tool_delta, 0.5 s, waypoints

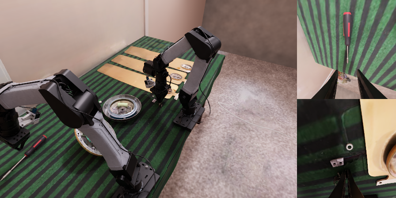R 64 687 843, 0 100 -1, 75 0 66, 7. L -490 577 451, -28 96 7, 88 29 -38, 46. Camera 700, 0 63 78, 100 0 0

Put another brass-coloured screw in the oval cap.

R518535454499499476493 L500500500500500500499
